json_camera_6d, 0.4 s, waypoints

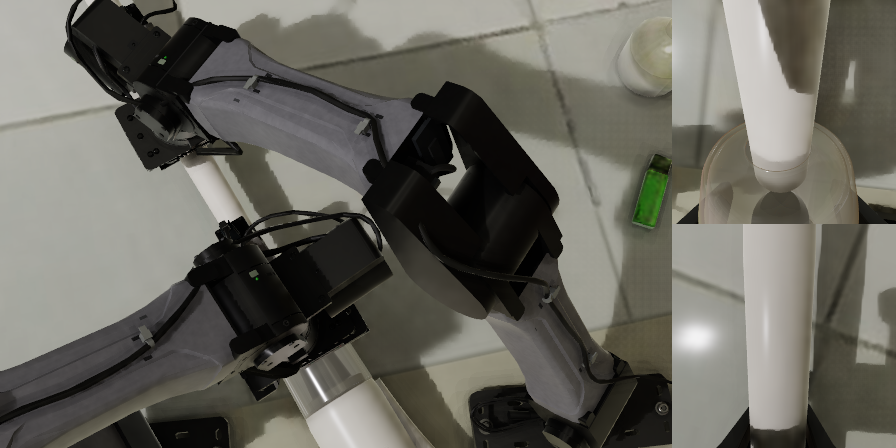R -165 -100 858, -20 2 98, 85 -49 19, 32. L -30 113 796, 13 25 96, 85 -53 2, 72. Camera 850, 0 -29 -96
{"right": {"position": [-0.165, -0.100, 0.858], "rotation": [-0.480, -0.873, -0.083, 0.853, -0.487, 0.187], "gripper": 0.032}, "left": {"position": [-0.030, 0.113, 0.796], "rotation": [-0.513, -0.812, 0.278, 0.848, -0.529, 0.021], "gripper": 0.072}}

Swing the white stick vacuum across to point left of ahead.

{"right": {"position": [-0.185, -0.082, 0.869], "rotation": [-0.550, -0.831, -0.089, 0.815, -0.556, 0.164], "gripper": 0.000}, "left": {"position": [-0.032, 0.115, 0.800], "rotation": [-0.592, -0.769, 0.240, 0.793, -0.609, 0.004], "gripper": 0.031}}
